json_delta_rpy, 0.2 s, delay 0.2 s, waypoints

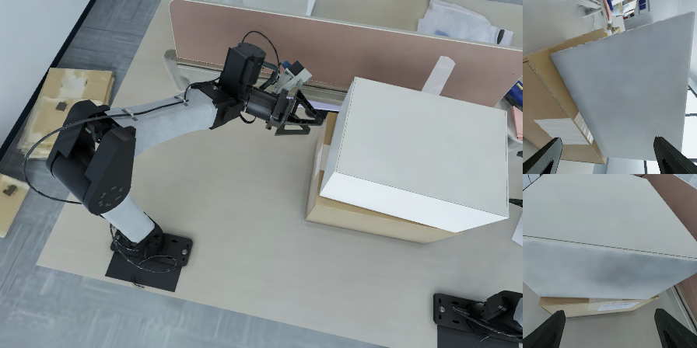R 245 -323 253, 20 87 -46, 97 -10 22, 90. L 300 71 213, -11 -97 -21, -27 -18 95, 89. Camera -36 107 749, 35 8 -93, 21 -98 0

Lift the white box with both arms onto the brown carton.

{"right": {"position": {"x": 7.4, "y": 0.6, "z": 6.0}, "rotation": {"roll": 2.1, "pitch": -0.2, "yaw": 0.1}, "grip": 0.98}, "left": {"position": {"x": 3.9, "y": 3.0, "z": 7.2}, "rotation": {"roll": -0.2, "pitch": -1.2, "yaw": 1.1}}}
